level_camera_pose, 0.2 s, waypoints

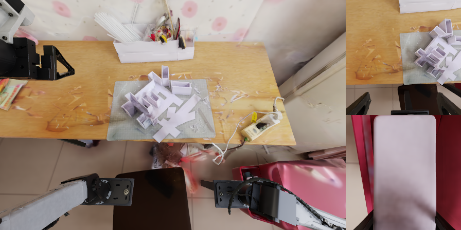R 491 911 -121, 33 94 5, 93 -33 14, 71. L -284 245 220, 4 88 47, 100 -2 -4, 92. Camera 1291, -1 92 40, 100 1 0
R623728220533594505593467514071 L429561305504588547600498496092

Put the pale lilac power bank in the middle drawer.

R623730220533594505593467514029 L429561305504588547600497496093
